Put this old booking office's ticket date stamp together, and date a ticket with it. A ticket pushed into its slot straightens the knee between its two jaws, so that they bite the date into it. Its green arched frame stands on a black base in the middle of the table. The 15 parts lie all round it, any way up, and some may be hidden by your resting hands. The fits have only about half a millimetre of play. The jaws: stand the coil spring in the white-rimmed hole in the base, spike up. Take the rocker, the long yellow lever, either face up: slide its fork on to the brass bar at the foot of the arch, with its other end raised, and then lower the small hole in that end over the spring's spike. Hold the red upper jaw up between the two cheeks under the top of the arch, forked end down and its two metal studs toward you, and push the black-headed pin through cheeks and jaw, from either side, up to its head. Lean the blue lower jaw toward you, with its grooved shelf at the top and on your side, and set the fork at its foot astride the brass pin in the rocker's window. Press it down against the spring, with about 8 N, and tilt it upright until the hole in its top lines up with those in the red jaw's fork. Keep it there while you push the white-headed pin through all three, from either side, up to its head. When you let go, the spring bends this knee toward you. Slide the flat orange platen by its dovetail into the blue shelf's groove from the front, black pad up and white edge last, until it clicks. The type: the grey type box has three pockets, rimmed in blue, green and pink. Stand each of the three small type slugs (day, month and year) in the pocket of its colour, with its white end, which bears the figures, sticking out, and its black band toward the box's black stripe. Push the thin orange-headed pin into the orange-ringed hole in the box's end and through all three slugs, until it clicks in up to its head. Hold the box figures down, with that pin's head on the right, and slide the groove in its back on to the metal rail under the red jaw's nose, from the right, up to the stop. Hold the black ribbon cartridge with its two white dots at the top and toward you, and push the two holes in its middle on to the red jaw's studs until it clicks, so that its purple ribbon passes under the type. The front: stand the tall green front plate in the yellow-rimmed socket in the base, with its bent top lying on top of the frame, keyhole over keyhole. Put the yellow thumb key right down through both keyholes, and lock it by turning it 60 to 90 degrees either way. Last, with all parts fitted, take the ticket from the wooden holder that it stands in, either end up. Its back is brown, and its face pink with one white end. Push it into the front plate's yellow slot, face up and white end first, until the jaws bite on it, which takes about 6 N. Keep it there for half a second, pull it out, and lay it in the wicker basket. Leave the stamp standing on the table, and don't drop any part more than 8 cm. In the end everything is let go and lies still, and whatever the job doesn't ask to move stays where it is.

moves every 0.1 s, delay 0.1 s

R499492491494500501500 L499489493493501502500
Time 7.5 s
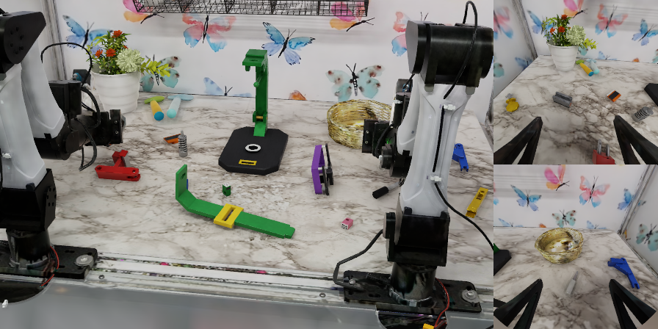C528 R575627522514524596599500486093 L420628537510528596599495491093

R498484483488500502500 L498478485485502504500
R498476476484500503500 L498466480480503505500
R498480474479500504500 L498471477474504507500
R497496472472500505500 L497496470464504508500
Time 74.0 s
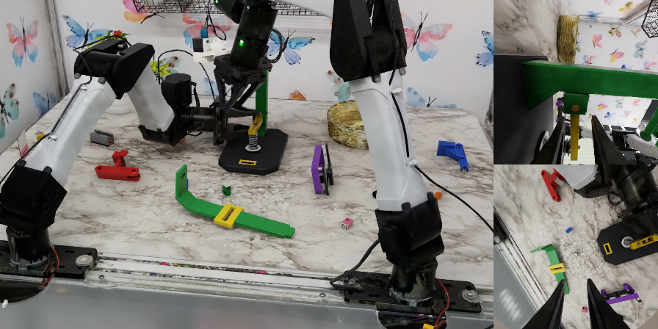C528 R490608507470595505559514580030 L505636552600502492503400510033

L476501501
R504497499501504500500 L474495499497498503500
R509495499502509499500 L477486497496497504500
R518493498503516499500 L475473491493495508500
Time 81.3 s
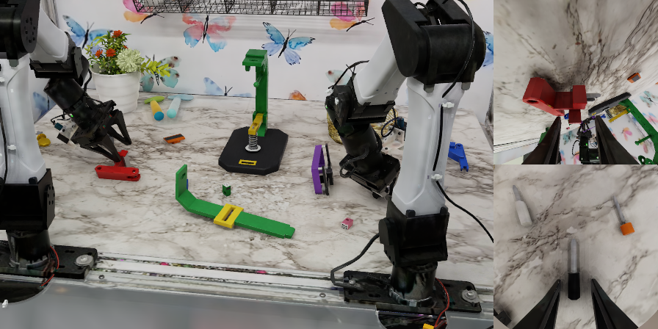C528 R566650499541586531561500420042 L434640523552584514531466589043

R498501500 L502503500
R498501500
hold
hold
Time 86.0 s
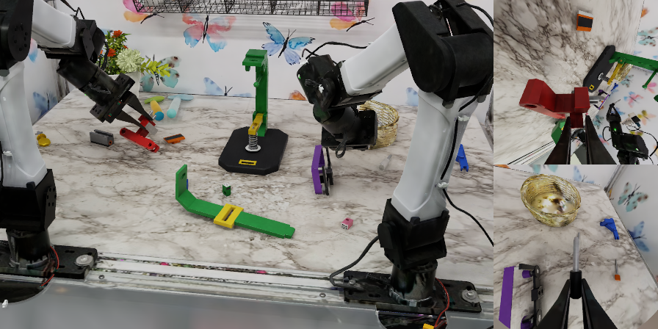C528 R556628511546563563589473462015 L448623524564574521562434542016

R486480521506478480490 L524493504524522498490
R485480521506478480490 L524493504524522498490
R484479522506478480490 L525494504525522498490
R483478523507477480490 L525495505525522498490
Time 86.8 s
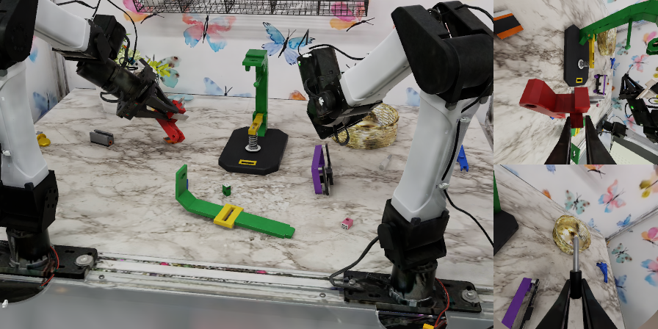C528 R549617522534542584582443495015 L462619525575563520566426488016

R479483523506476481490 L526498507525522498490
R479485522506476481490 L527496508525522497490
R478487521506475481490 L527494510526522497490
R478486521506475481490 L528493511527522496490
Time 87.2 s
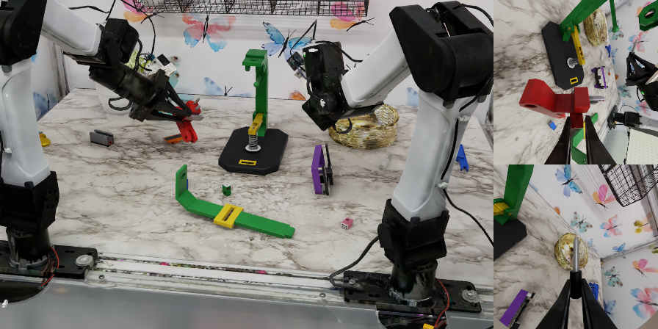C528 R544611528523534591570429509015 L469620525579559515560429463016

R478485521507474481490 L527493510527523496490
R477485520507474481490 L527494509527523496490
R476483520508474481490 L526495509527523496490
R474480520509474482490 L525496508527523496490
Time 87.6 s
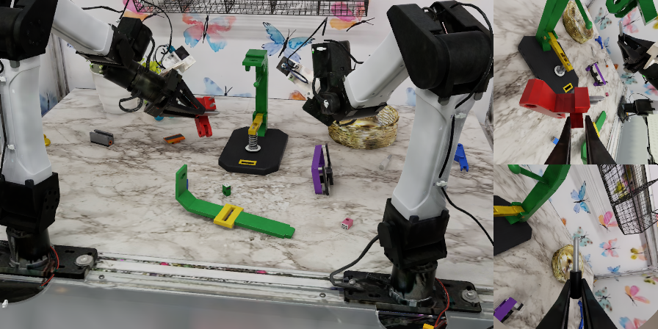C528 R540609533508530595553418521015 L476619526583555510548438438016

R474478520510473482490 L525496507526523496490
R474479519510473482490 L524497506526523496490
R475481516509473482490 L523497505525523496490
R475484514509473481490 L522499504524523496490
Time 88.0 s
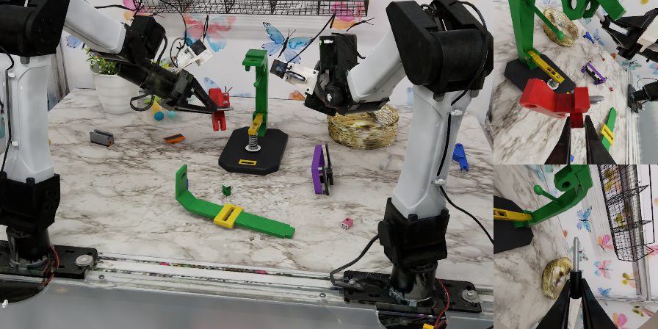C528 R536605538492526596533410527015 L482618529585552504533453418016

R477487511508476483490 L521501503524523496490
R479492509507478485490 L520503502523523496490
R479496507505482489490 L518504501523523497490
R481498505504486492490 L517504500522522497490
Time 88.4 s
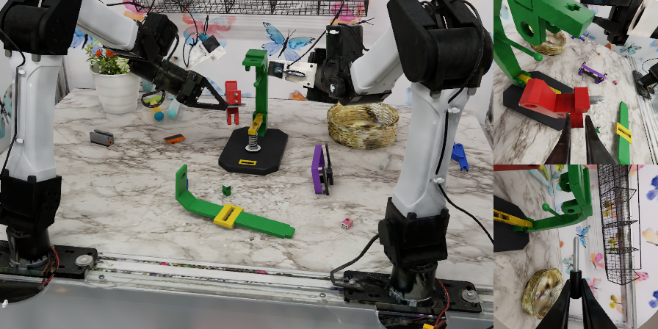C528 R531601541477523595515405527015 L488617531587550497514471405016

R484499504503490495490 L512504499517517497490
R488500503502493496490 L510505498515517497490
R492501502502495498490 L510505499515517497490
R493501502502495499490 L510505500513516497490
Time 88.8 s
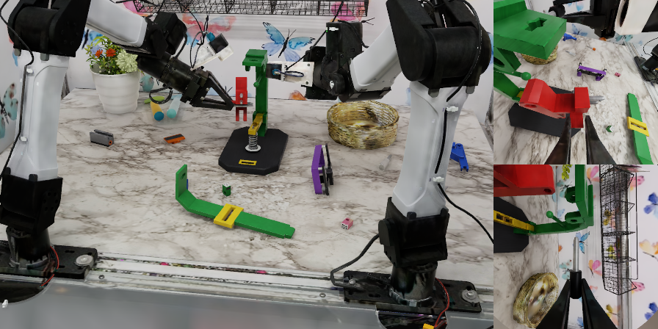C528 R529600542472523593508404526015 L491616532586550492498487401016

R494502502502496499490 L509506498513515498490
R494502502502496499490 L508507497512515498490
R495500502502497499490 L509507498509513498490
R497497502503498500490 L509507499507510498490
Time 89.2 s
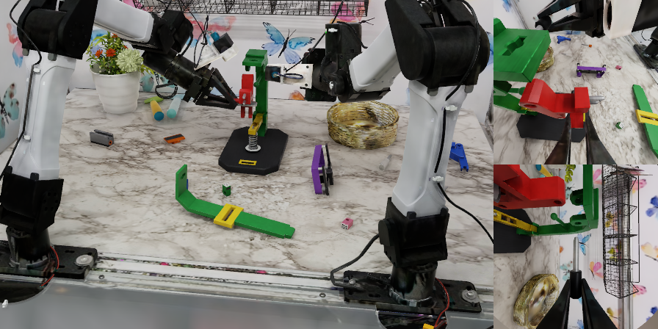C528 R528602542470525592506404528015 L493616533585551488486500401016

R498494501503499501490 L507508498504507498490
R499495501 L505507497502505498490
R500497501 L504507498501504498490
L504507499500504498490
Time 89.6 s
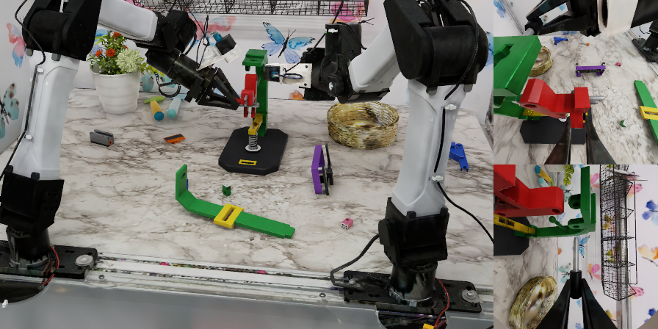C528 R527601542469522592506403525015 L494616533585551486481504402016

L504506499500503498490
L504506499500503498490
L503505498500502498490
L503503499
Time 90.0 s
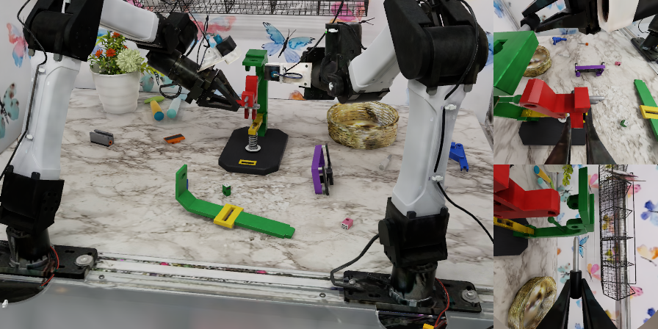C528 R527601542469522592506403525015 L495617533585551484480504402016

L502502499
L501502499
L500503499
L499504499
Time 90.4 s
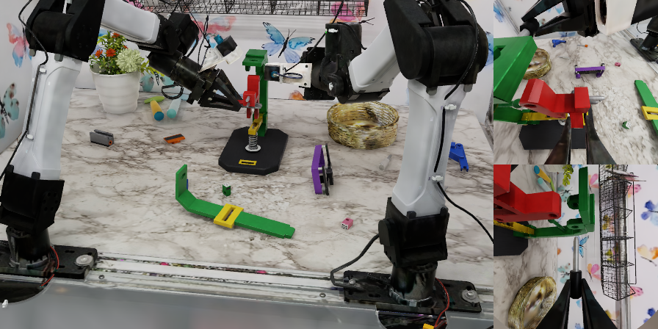C528 R527601542469522592506403525015 L496617533585549484479506402016

L498504499
L498503499
L499502499
hold
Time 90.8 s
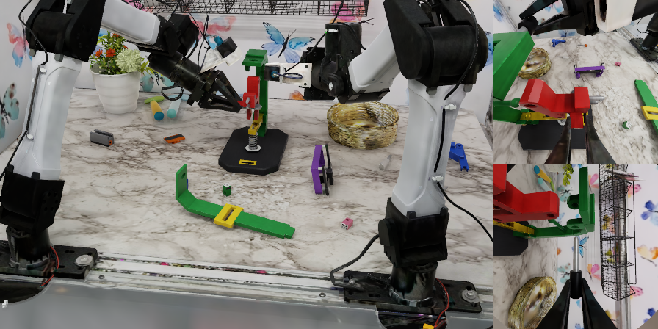C528 R527601542469522592506403525015 L495618532585549484479505402016

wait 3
L499498502
L499497504
L499496505
L499494507
L499492508
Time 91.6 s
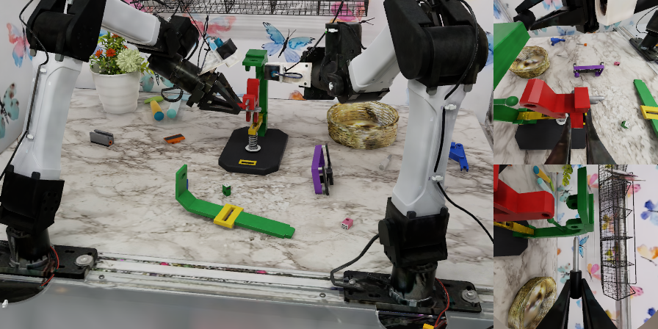C528 R527600542469522592507403525015 L495619532585550483478503402016

L499490507
L499491506
L499492506
L500492506
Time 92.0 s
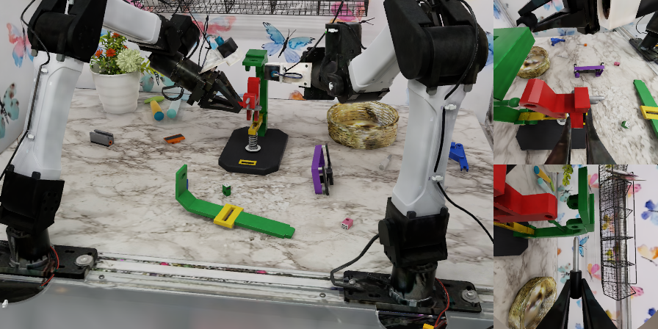C528 R527601542469522592507403525015 L496618533585550483478503402016

L500492506
L500492506
L499492506
L499493506
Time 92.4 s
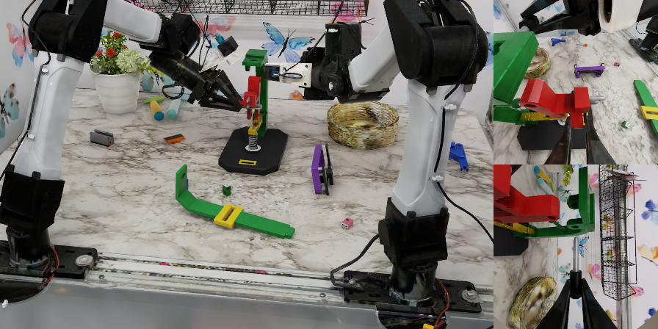C528 R527601542469522592507403525015 L496617533585550483478503402016

L499493506
L499493506
L500492506
L499493505
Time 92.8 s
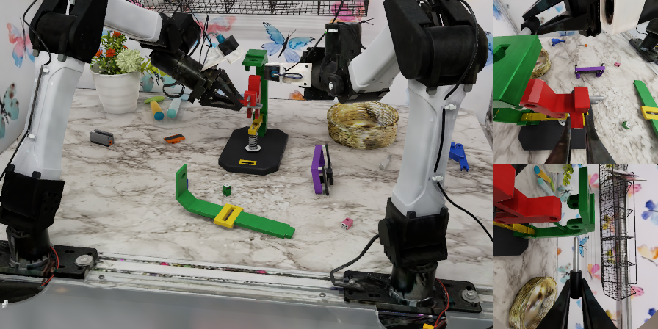C528 R527601542469522592507403525015 L496617534585550483478504403016

L499495504
L498498503
L498498503
L498497503
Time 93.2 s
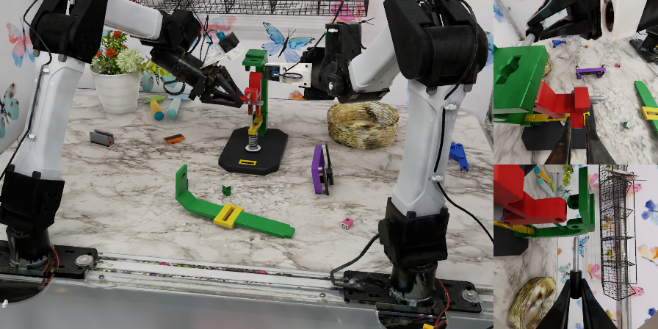C528 R527601542469522592507403525015 L496616534585550483478504403016

L498497504
L499496504
L500497503
L500497503
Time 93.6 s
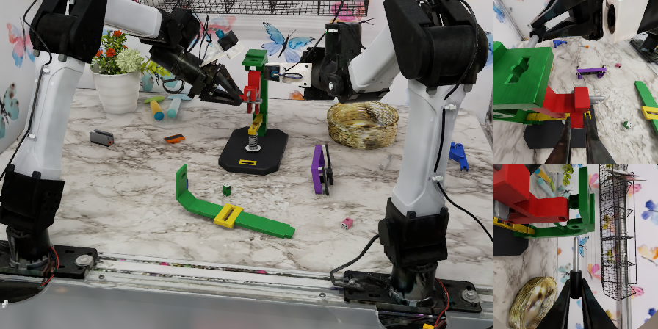C528 R527601542469522592507403525015 L496615535585550483478504403016

L500496503
L501496504
L501495504
L501495504
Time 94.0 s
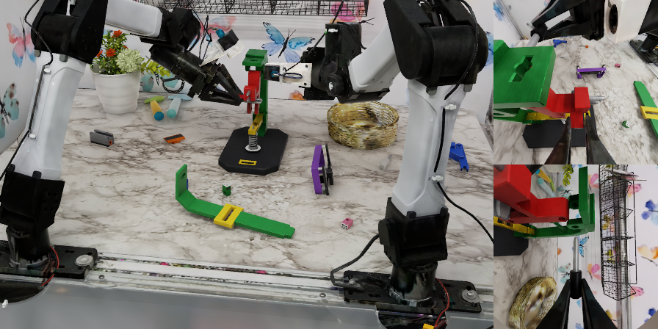C528 R527601542469522592507403525015 L496615535585550482478503402016

L501495504
L502495503
L502495503
L502495504
L502495504
L502495503
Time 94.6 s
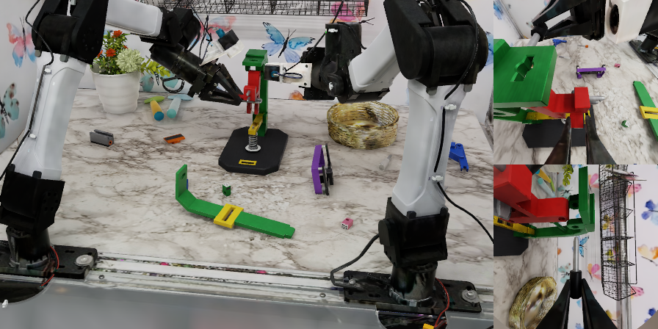C528 R527601542469522592507403525015 L496615535584551482478502402016

L502496503
hold
L500501498
L500501497
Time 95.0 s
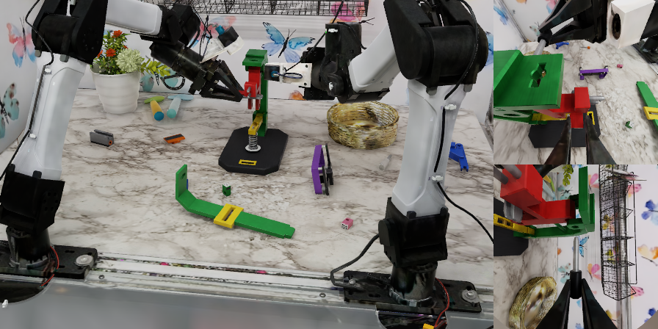C528 R527601542469522592507403525015 L496613537585550484478505403016

L500501497
L499501498
L499501498
L499501498
L499501498
L499501498
L499501498
R498501500 L500500499
R497501500
R496501501 L500499501
R494500501500499499490 L499498502
R493499501 L500497503
R494498500 L501496503
R495499500 L501495505
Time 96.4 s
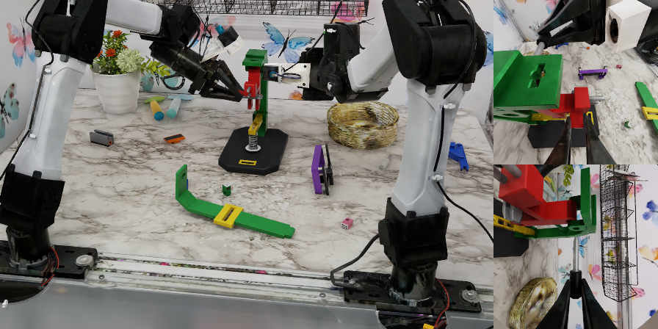C528 R526601543468522592506404526015 L496613536585549483478505403016

R495501500 L501497506
R495501500 L501498506
R495500500 L501498506
R496500500 L501500505
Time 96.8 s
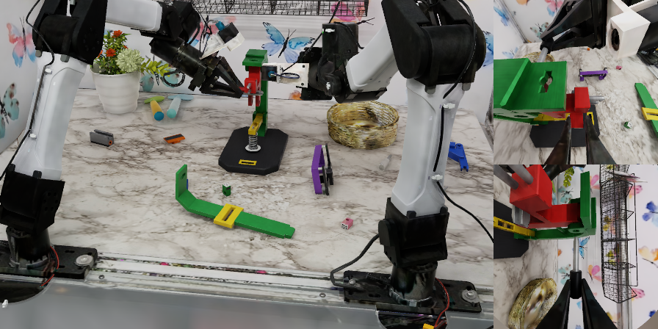C528 R525601543468522592506404526015 L496612537585549483478504402016

R496499500 L501500505
R495500500 L501501504
R495500500 L501501504
R496500500 L501501504
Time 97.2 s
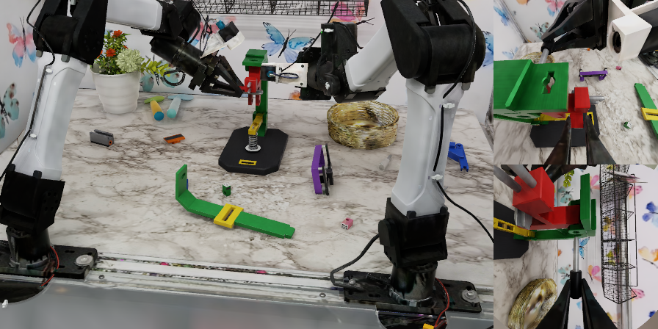C528 R525601543468522592506404526015 L496611537585549483478504402016

R498500500 L501501504
R498500500 L501501503
R498500500 L501501502
R498500500
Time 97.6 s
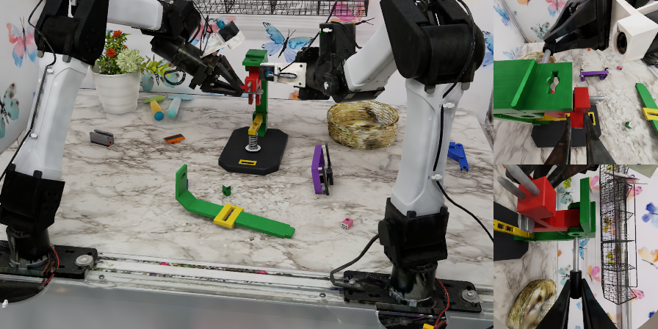C528 R524601543468522592506403525015 L496611538585549483478504402016

hold
R499500500
hold
R498500500
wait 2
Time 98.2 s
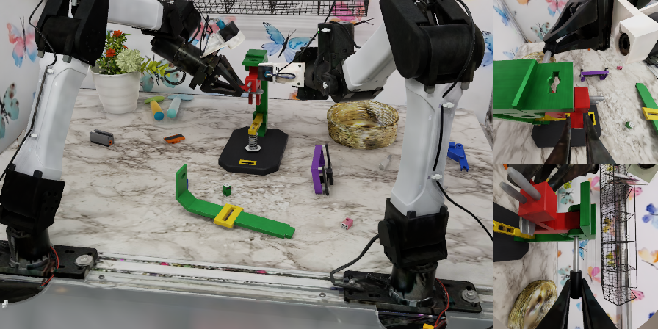C528 R524601543468522592506403526015 L496611538585549483478504402016

R499500500
R498500501
R497500501
R496500501
R496500501
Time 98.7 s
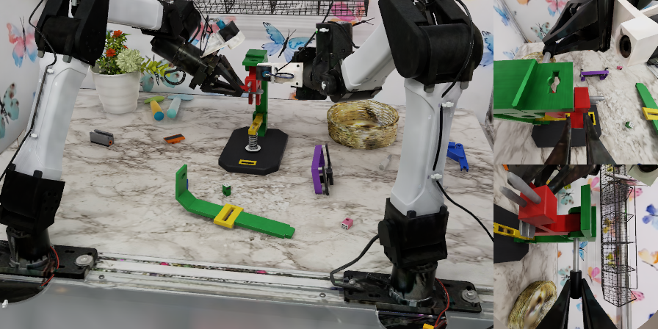C528 R523601543468523592505403526015 L496611538585549483478504402016

R496500501
R496500501
R496500501
R496500501
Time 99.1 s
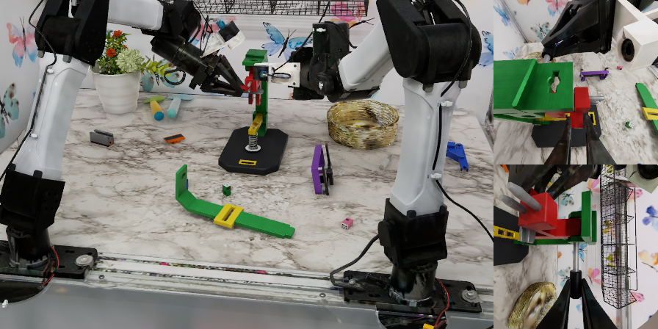C528 R521601544468523592505403525015 L496611538585549483478504402016

R497500501
hold
hold
hold
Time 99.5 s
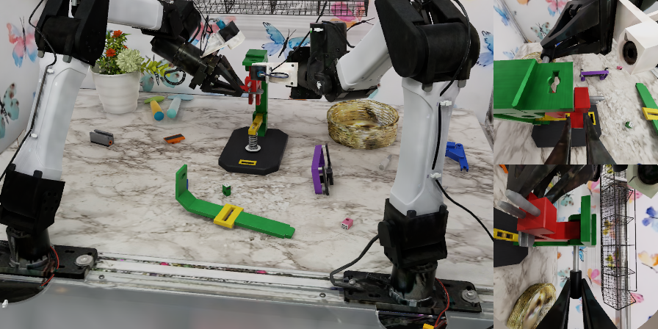C528 R520601544468522592505403525015 L496611538585549483478504402016

hold
R497500500
R495500501
R494500501
R493500501499501501490
R494500501
R494501501
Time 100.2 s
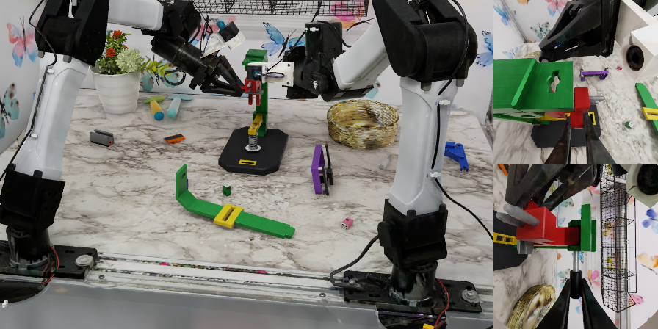C528 R518601544468523592505403525015 L496611538585549483478504402016

R494501501
R495501501
R495500502
R494501502
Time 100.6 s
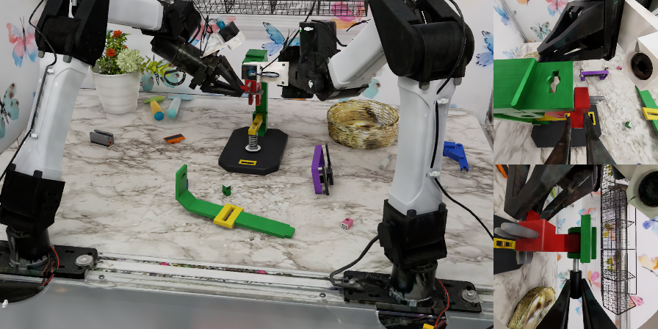C528 R516601545469523592505403525015 L496611538585549483478504402016

R496500501
R498500501
R500501500
R500500500
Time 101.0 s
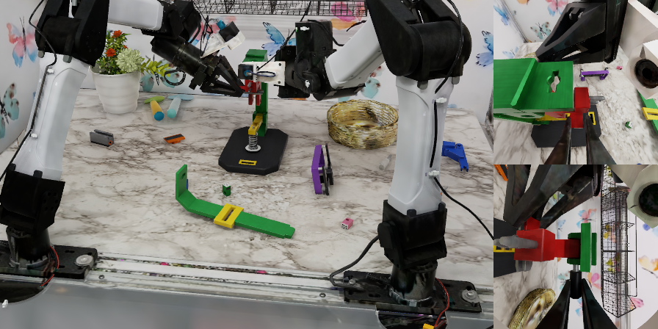C528 R515601545469523592504403526015 L496611538585549483478504402016

R500500500
R499500500
R499500501
R499500501
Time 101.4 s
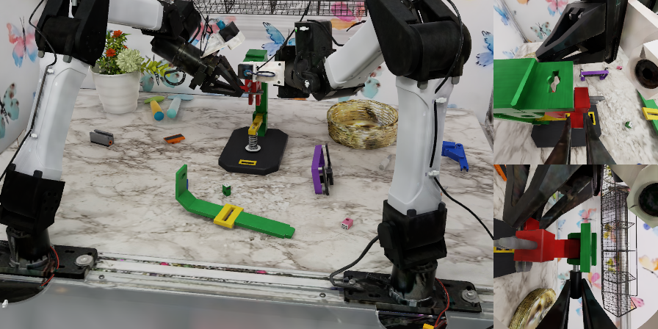C528 R514601545469523592505404526015 L496611538585549483478504402016

R499500501
R499500500
hold
R499500500
hold
R499500501
R498500501
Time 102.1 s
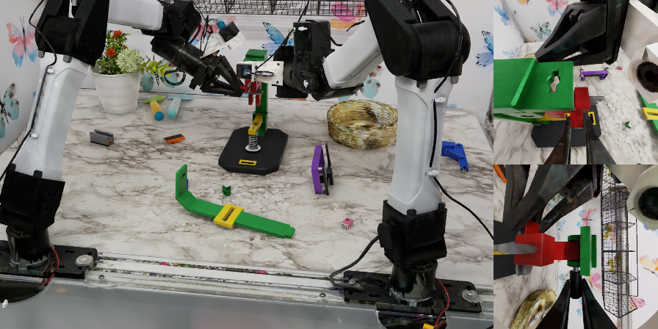C528 R514601545469523592506404526015 L496611538585549483478504402016

hold
hold
R500500500
R500500500
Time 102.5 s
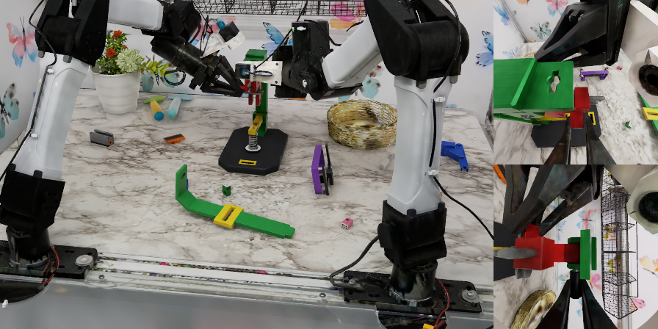C528 R513601545469523592506404526015 L496611538585549483478504402016

R499500500
R498500501
R498500501
R498500501
hold
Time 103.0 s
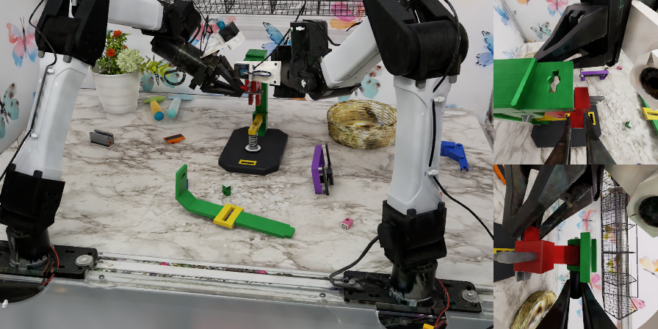C528 R513601545469523592506404526015 L496611538585549483478504402016

R498500501
hold
R498500501
R498500501
R498500501
R498500501
R498500501
R498500501
R498500501
R498500501
R498500501
R498500501
R498500501
R498500501
R498499501
R498499501
R498500501
R499500500 L500500500500499500525
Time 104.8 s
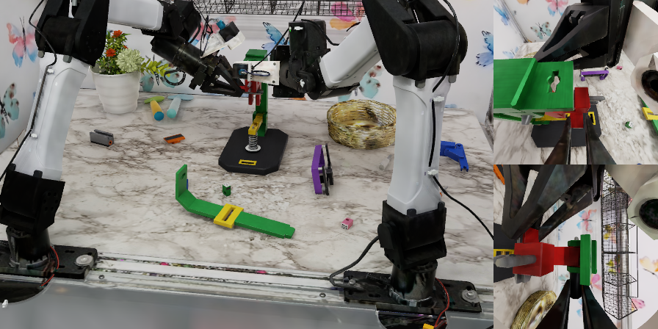C528 R512601545469523592506404526015 L496611538585549483478504402016

R501500500 L500500500500499500525
R501500500500500500526 L499500499499500500518
R500500500500500500526 L496502493495500501500
R501499499500500500519 L493500491494501501500
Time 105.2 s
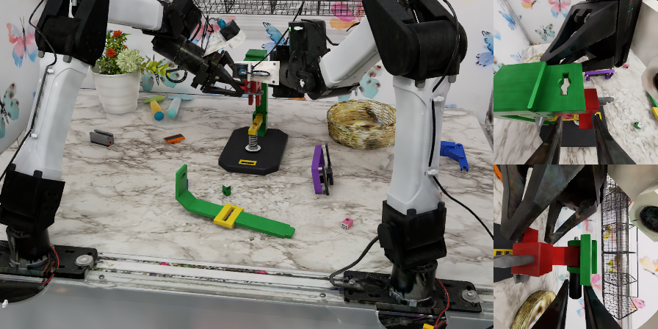C528 R512601546470523592506404526030 L497611541586549487479510403039

L491498491494501501500
R501499494 L483494493494501501500
R503498491 L477488495495501501500
R505496483 L480488495495501500500
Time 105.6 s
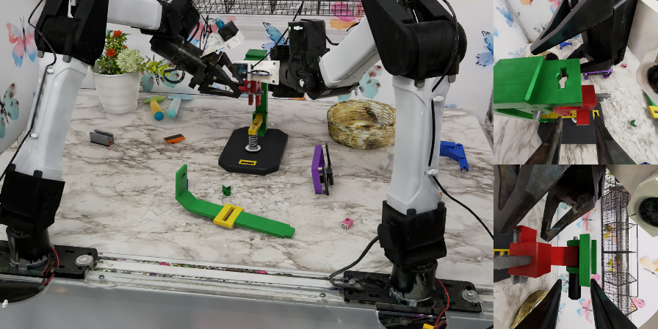C528 R512601546470523592506404526040 L495611541585550486480508402039

R508495475 L488491492495502500500
R516497476496501499500 L495496487494502499500
R523500484493504499500 L498496487495502499500
R534509490486506498500 L498496488495502499500
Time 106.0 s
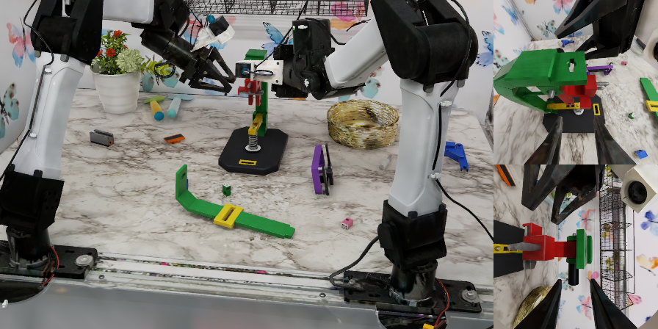C528 R514599541470523592506404526040 L491609543585551488481508402039

R544518492481508496500 L498496488495502499500
R539515493483507497500 L498496489495502498500
R537512493484506497500 L499495491497502498500
R537512492484505497500 L500496494
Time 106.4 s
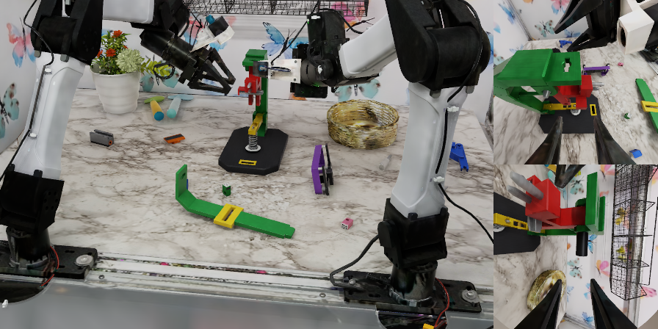C528 R526603541479538590506408540040 L491609541585551485480505402039

R538513492484504498500 L500497496
R542514492484505498500 L500497498
R541515492484504498500 L500499500
R539515492485503498500 L500500501
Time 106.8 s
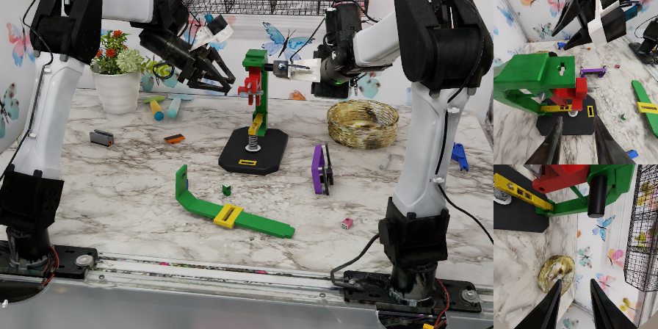C528 R538607541487551585508415552040 L491608540585549484479504402039

R539517492485502497500
R539522492484502497500
R537526493483501497500
R537528493482501497500
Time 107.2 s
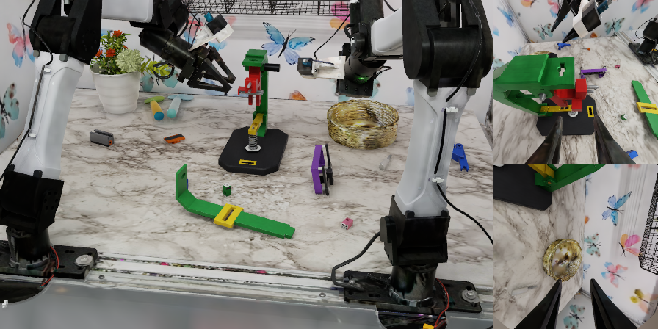C528 R552609541494561579511421561040 L491608540585549484479504402039

R538528493482501497500
R536526492483501498500
R536526492483501498500
R536526491482501498500
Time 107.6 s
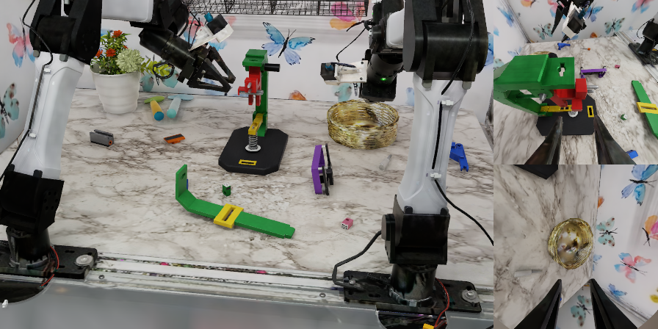C528 R566615542501571570514430571040 L491608540585549484479504402039

R536526492482501498500
R536527491482501498500
R537529489481501498500
R536528489481502498500
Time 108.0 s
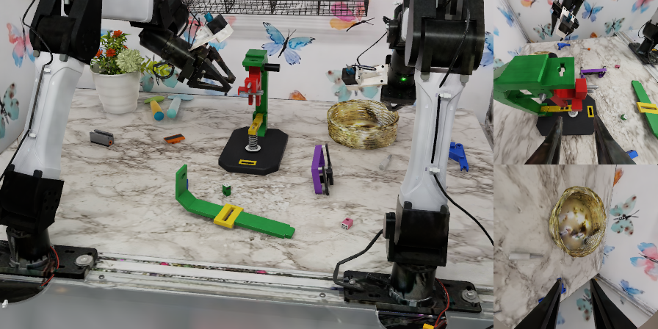C528 R578621543506580560517440578040 L491608540585549484479504402039

R537529488480503498500
R538529487479503498500
R534528486479503498500
R531528485479503499500
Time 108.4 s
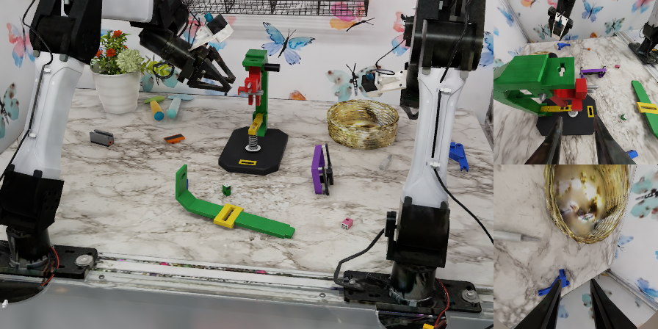C528 R591627545512587548521451585040 L491608540585549484479504402039

R526526483479503499500
R522524482480503499500
R518522481482502500500
R514520480483502500500
